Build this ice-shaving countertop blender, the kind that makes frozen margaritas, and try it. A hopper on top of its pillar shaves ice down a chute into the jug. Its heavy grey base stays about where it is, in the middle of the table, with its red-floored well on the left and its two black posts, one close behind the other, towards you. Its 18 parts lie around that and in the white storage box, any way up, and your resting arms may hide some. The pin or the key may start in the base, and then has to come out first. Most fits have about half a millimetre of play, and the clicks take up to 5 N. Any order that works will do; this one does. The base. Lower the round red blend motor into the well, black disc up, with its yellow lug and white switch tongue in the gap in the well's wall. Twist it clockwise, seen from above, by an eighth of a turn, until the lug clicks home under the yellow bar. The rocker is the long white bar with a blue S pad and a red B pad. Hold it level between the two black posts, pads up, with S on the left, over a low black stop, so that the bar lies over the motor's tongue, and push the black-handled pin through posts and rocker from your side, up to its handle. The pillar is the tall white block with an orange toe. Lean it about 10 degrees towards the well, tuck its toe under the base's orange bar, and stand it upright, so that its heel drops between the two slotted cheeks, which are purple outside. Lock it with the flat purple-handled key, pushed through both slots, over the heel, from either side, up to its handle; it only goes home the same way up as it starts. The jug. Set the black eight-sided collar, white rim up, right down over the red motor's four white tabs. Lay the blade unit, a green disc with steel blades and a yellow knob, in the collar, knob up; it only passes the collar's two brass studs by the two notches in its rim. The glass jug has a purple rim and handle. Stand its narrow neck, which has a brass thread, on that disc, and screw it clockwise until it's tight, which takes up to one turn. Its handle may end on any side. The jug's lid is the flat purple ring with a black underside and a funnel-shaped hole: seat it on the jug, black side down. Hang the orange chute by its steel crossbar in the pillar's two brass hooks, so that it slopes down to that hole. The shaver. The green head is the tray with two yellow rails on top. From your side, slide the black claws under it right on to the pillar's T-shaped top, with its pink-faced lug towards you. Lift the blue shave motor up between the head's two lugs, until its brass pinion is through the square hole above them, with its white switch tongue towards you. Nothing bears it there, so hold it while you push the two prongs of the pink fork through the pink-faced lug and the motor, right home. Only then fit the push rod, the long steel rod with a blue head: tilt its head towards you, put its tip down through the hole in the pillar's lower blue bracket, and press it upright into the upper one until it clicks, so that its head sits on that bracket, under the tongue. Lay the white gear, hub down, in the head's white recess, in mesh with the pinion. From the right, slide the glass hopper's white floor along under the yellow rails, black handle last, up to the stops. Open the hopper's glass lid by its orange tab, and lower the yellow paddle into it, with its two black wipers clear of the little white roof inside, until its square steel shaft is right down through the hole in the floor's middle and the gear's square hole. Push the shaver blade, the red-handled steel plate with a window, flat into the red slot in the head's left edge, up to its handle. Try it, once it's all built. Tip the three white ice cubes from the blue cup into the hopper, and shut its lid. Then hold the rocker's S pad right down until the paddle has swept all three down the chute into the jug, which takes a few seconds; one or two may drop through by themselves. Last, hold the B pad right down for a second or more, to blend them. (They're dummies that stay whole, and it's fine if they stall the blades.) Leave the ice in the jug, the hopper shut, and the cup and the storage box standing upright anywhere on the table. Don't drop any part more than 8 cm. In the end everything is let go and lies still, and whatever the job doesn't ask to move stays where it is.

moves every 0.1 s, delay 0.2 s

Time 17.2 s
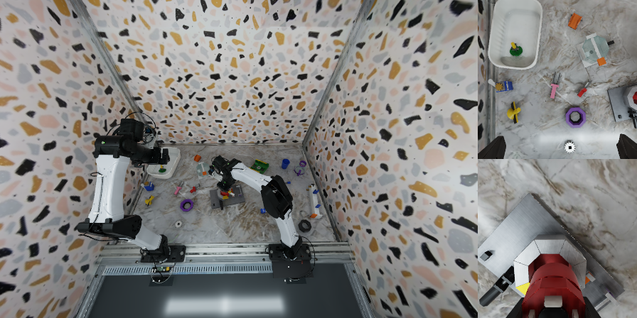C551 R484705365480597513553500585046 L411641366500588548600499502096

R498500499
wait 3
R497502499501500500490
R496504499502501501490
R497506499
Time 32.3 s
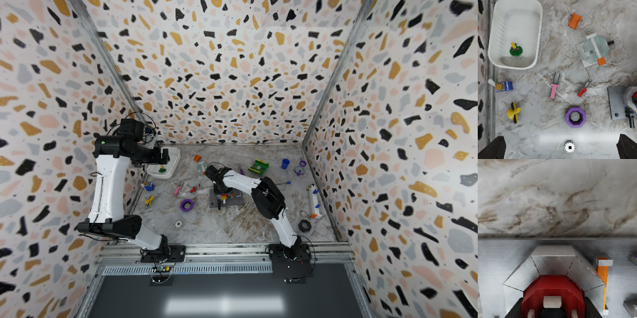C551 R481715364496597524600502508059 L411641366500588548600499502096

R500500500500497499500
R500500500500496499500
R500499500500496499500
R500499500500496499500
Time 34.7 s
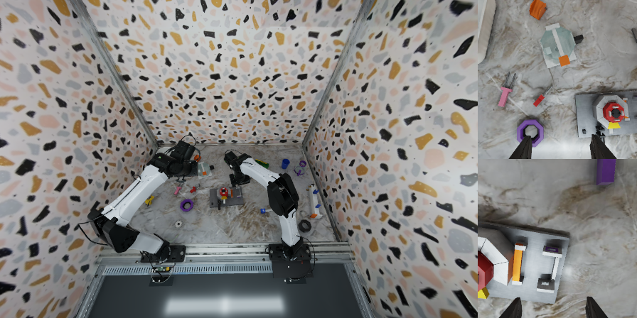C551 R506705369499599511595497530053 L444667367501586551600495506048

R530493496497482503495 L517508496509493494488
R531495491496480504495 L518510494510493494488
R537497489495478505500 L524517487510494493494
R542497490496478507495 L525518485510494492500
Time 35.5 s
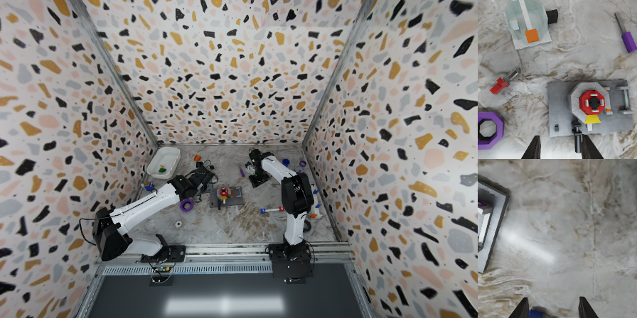C551 R532708369494600499583506556043 L461684356506581558599487508036

R522496484500480509500 L511509488510493490500
R528498479500478510500 L514517480509494489500
R531497480501479511500 L513519476509494488500
R527497479502478512500 L511518478510493487500
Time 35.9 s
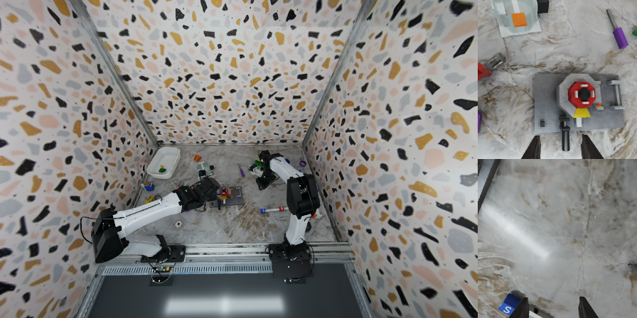C551 R541709367489599496573511567043 L466691350509578562598480510036

R524497477503477513500 L509517477510493486500
R521497476504477514500 L507516477510493484500
R519497475506477514500 L504516477509493483500
R516497475507477514500 L502516476509493482500
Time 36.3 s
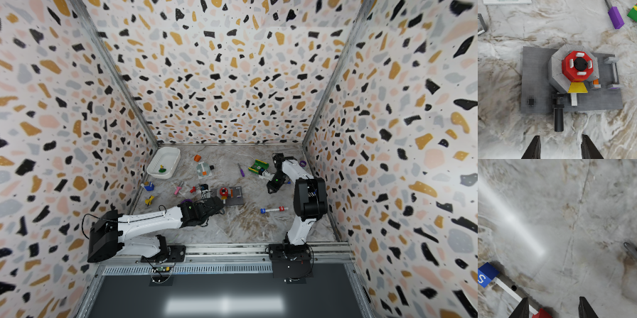C551 R553711362481598493561517577043 L470701339515574566596472509036

R517498471509476516500 L503519486508493482500
R518498468511474517500 L504522496507494483500
R517499465514474518500 L506517512506494487500
R511498468516474517500 L508512519505495491500
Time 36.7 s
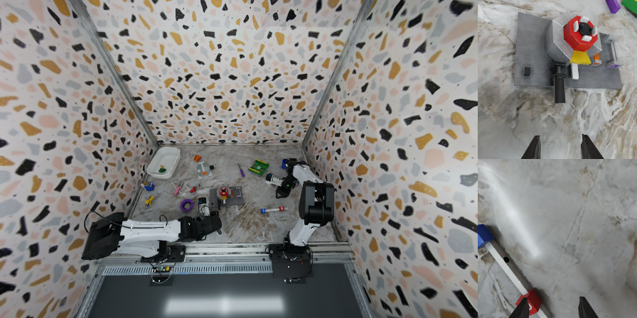C551 R562712356472596494546519587043 L471711330524568569591460508036

R502496476514478514500 L510503520505496493500
R498495480514480512500 L506499514504498495500
R496495481514483511500 L502498507503500498500
R496496479512485511500 L498499504
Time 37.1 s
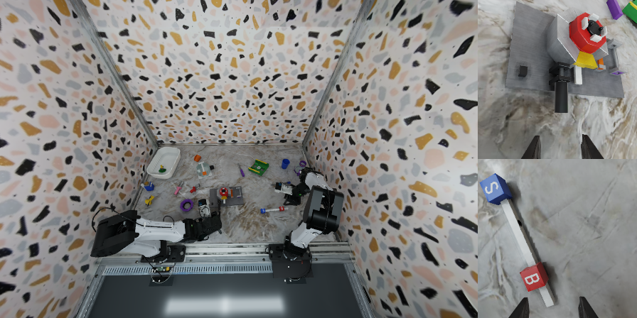C551 R570714348461592498528514595043 L473716333527564572587452511036

R496495481511488510500 L496501504
R493495487508490508500 L495502503
R490497489506492507500 L495502503
R490499491505494506500 L494503502
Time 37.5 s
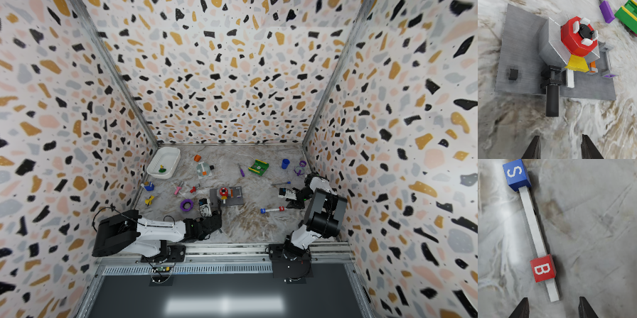C551 R572714344456590502516505599043 L474715334529562573585449510035

R490502490504496506500 L494503502
R491503490504497506500 L494503502
R492503491504497506500 L495502502
R492500492503497506500 L495502502
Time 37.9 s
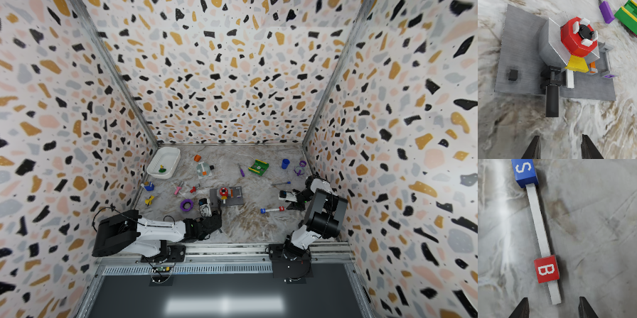C551 R572716343454589503512502599043 L474715334529562573585449510035

R491497493502498505500 L495502502
R490497493501498505500 L495502502
R489497492501499505500 L495502502
R489496492500499506500 L496502502
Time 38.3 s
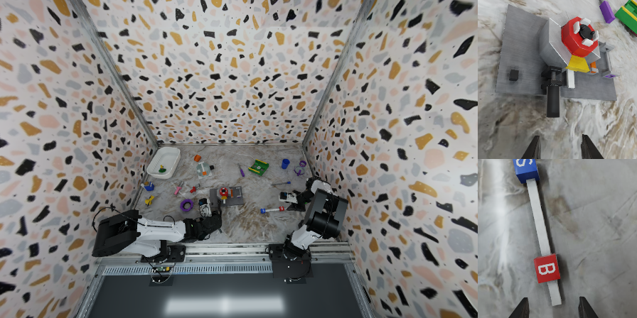C551 R572717342454589505510500599043 L474715334528562573586449510035

R489496491500499506500 L496501502
R489495492500499506500 L496501502
R490496492500499505500 L496501502
R490496492500499505500 L496501502
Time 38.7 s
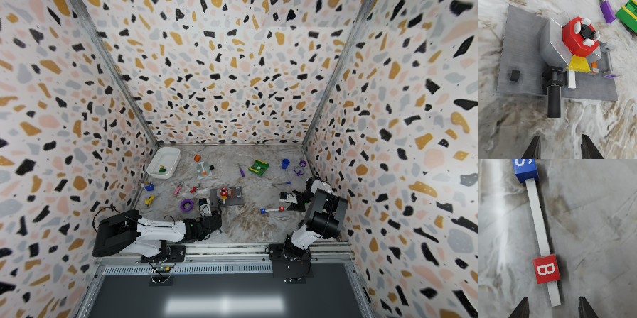C551 R572717343454589506510499599043 L474715334528562573586450510035

R490496491500499505500 L496501502
R490496491500499505500 L497501502
R490496491500499505500 L498501501
R490496491500499505500
R490496491500499505500
R491495493500499505500
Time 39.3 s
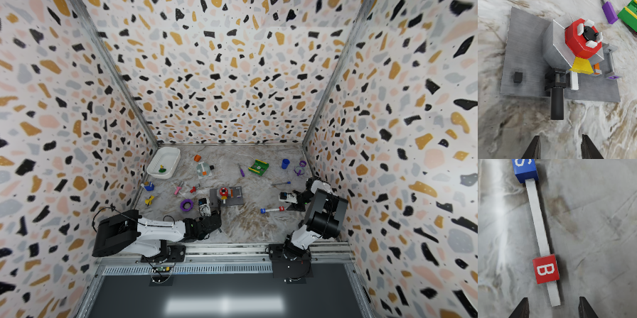C551 R572717342454588506510499599043 L473715335527562573586450510035

R493495495500499504500
R495497496
R497498496
R498498496
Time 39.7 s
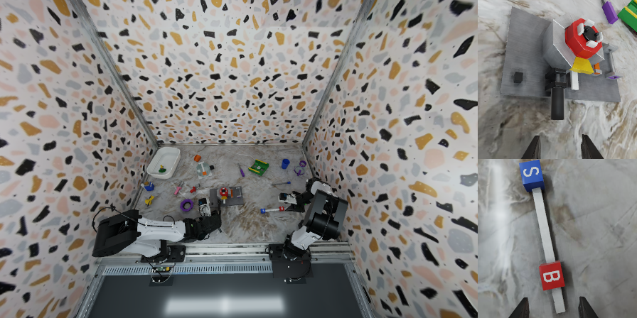C551 R571717341451587506509498600043 L473715335527562573586451510035

R498498496
R498499497
R497499497
R498499497
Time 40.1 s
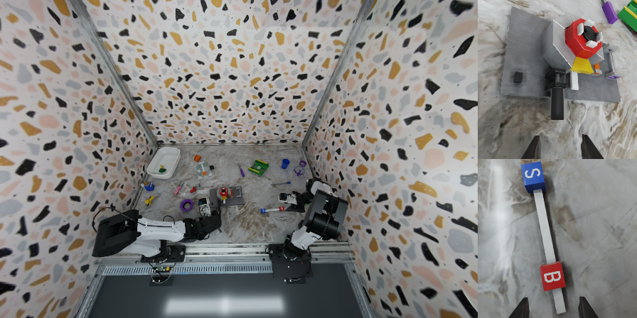C551 R570717341450587506509498600043 L473715335528562573586450510035

R498499497
R498499497
R494506498502500501500
R491512499504501501500
R491515501506501500500
R494513506506501499500
R495510510505501499500
R496509510503501499500
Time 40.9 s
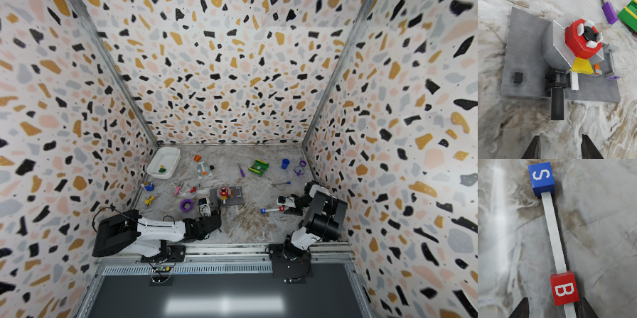C551 R568720339449586507509497600043 L473715335527562573586450510035

R496509508
R497507505
R496508504
R495510503
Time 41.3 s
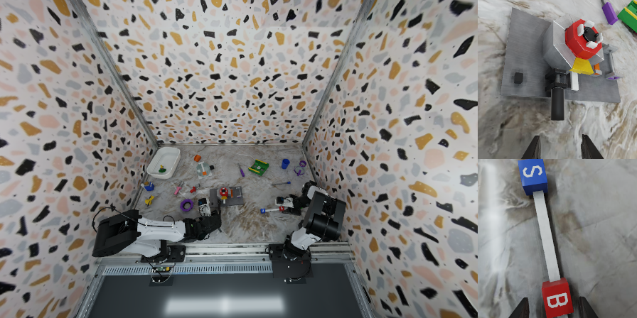C551 R567722340450586510509493599043 L473715335527562573586450510035

R494510503
R495508503
R497506503
R498504502
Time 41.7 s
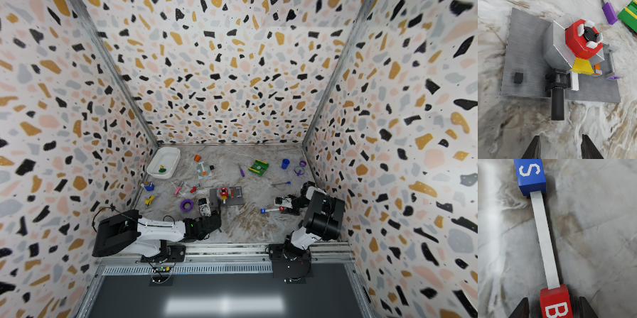C551 R566724341450586510509493599043 L473715335527562573586451510035

R498504501
R498504501
R498504501
R498504501
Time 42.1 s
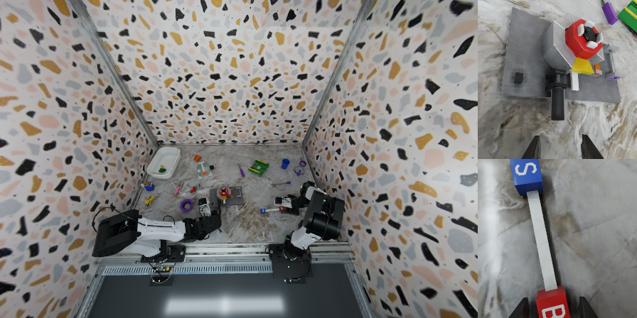C551 R566724341451586511509493599043 L473715335527562573586451510035

R498504500
R498503500
R498503500
R498502501
R498502501
R498502500
R498502500
R498502500
R498502500
R498502500
R499502500
hold
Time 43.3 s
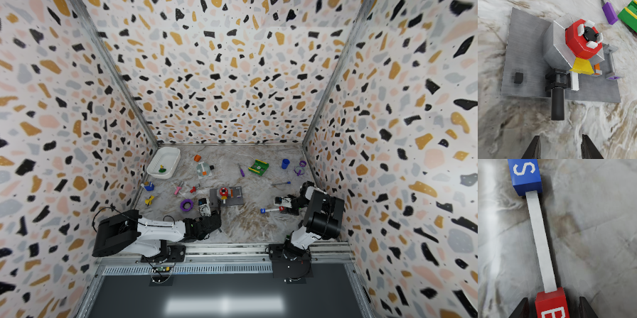C551 R566725341450586511510493599043 L473715335527562573586451510035

hold
R500500501500500500460
R500500500500500500460
R500500500500500500477
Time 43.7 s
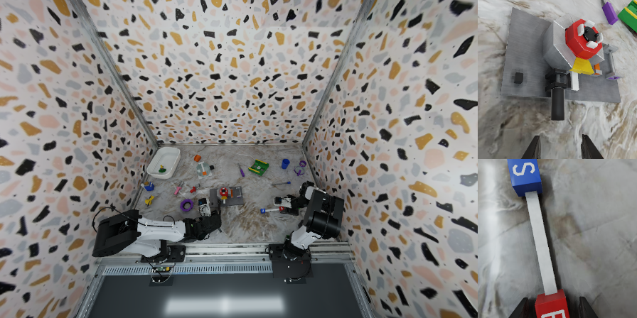C551 R565725341450586511510494599033 L473715335527562573586451510035

R500500500500500500479
R500500500500500500479
R500500500500500500479
hold
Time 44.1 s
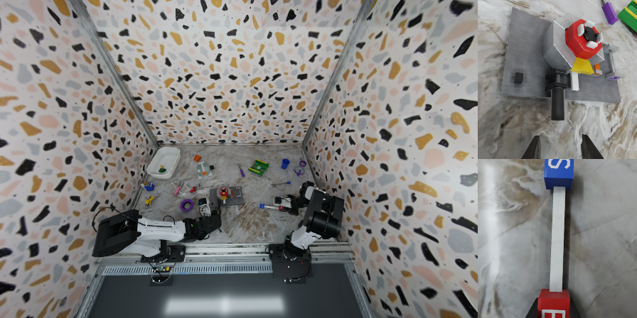C551 R565725342450586511510493599022 L473715335527562573586451510035

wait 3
L501505505
L501510511501499500500
L502509509
L505506509
L509502509501502496500
L509503509501502497500
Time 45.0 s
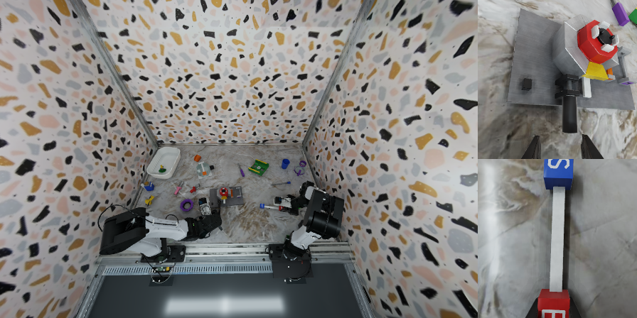C551 R565725342450586511510493599022 L472719337524563574587453512035

L509505506500502497500
L510504505499503497500
L510503505499502497500
L509501503499502497500
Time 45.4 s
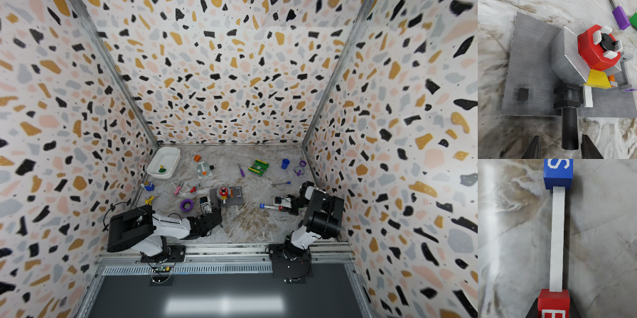C551 R565725342450586511510493599022 L472721340524561575587452512035

L510501503499503497500
L510501505499503497500
L510501504499502497500
L510499501499503497500
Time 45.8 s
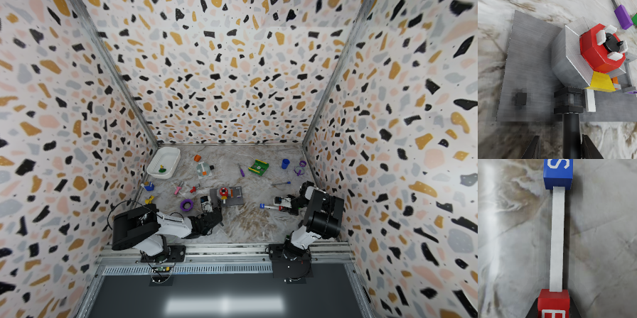C551 R565725342450586511510493599022 L473722342524562575587452512035

L509497500500503497500
L509497500500502497500
L508497500499502497500
L507498499
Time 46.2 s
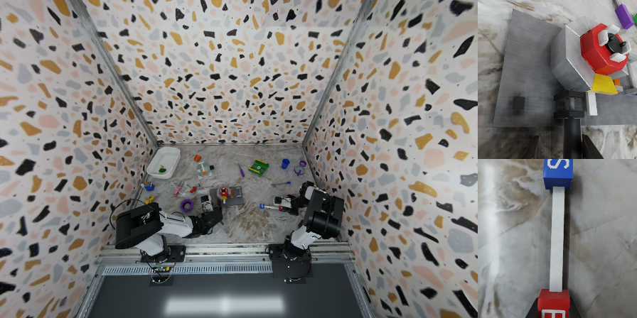C551 R565725342450586511510493599022 L473723343524561575587452511035

L507498499
L507498499
L507498499
L507498499
L506498500
L506497500
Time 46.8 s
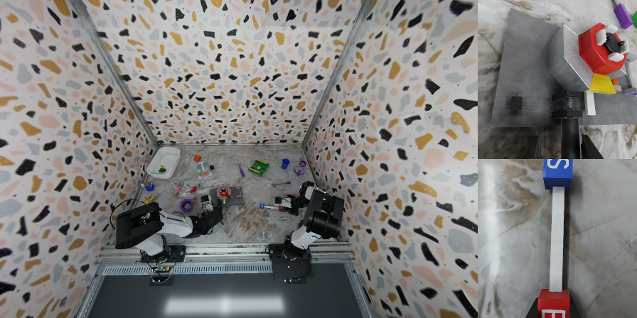C551 R565725342450586511510493599022 L474723343525562575587451511035

L505497501
L504497501
L503497501
L503497501
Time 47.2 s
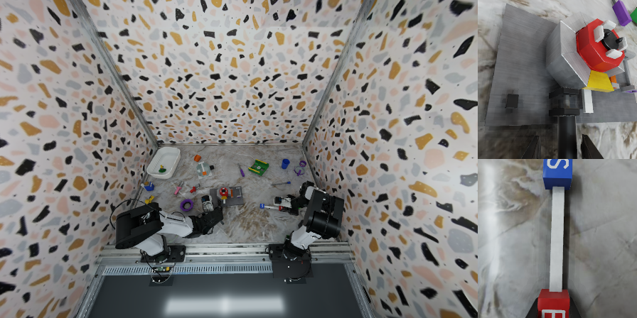C551 R565725342450586511510493599022 L474723342526562574586451510035

L503497501
L503497501
L502497501
L502498501
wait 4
L501499500500500500465
L501499500500500500465
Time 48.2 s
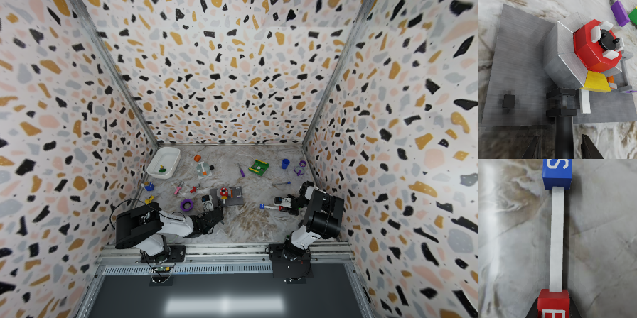C551 R565725342450586511510493599022 L475722342527562574586450510035

L500500500500500500486
L499500500500500501487
L499500500500500500487
L499500500500500500487
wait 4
R500491500 L499500497
R500482500 L500500495
R500469500 L500500493
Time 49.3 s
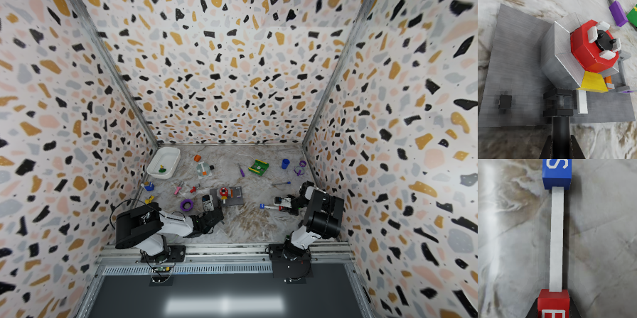C551 R565725341450586511510494599022 L475722343527562574586450510014

R502458503 L500500491
R495456512501499498490 L500501489
R487460518499497498490 L500500488
R488474513498498499490 L499500490
